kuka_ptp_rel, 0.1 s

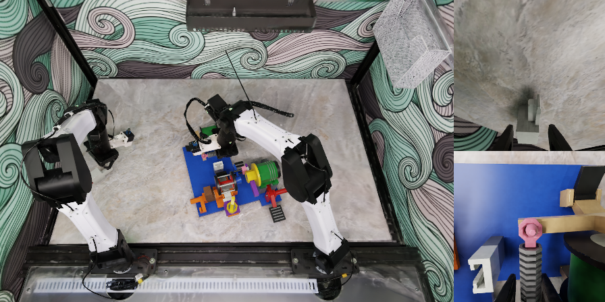R joints 39 129 108 -61 -11 -66, 344 21 73, 0 24 -97, 96 27 7, 25. L joints 14 112 78 -63 -13 57, 313 415 56, -15 19 -97, -71 -70 -3, 36. Camera -90 0 890, 48 -1 -88, 0 -100 1

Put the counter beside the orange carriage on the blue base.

R: PTP_REL {A1 0.01, A2 -0.07, A3 -0.11, A4 0.05, A5 0.00, A6 0.01}
R: GRIP(24.3)
L: PTP_REL {A1 0.11, A2 0.07, A3 -0.46, A4 0.55, A5 -0.02, A6 0.12}
L: GRIP(37.0)
